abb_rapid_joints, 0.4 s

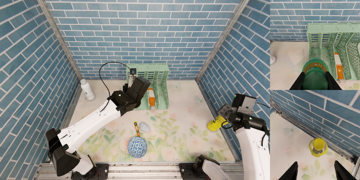R joints -23 56 60 -50 21 23, 229 -466 250, 44 -58 -69, -81 -59 -3, 64. L joints -48 91 92 -38 -43 -28, 371 65 331, 90 3 -44, 4 -100 0, 38. Camera -53 61 800, 64 -1 -77, -1 -100 1
T_ROB_R: MoveAbsJ [-23.1,56.3,59.7,-50.3,20.8,23.4], vmax, fine, tool0;
T_ROB_R: g_MoveTo 64.4;
T_ROB_L: MoveAbsJ [-48.0,91.4,91.7,-38.2,-43.5,-28.0], vmax, fine, tool0;
T_ROB_L: g_MoveTo 37.6;

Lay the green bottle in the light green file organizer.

T_ROB_R: MoveAbsJ [-23.5,56.0,60.5,-53.0,21.1,22.5], vmax, fine, tool0;
T_ROB_R: g_MoveTo 65.3;
T_ROB_L: MoveAbsJ [-48.0,91.4,91.7,-38.2,-43.1,-28.0], vmax, fine, tool0;
T_ROB_L: g_MoveTo 22.5;
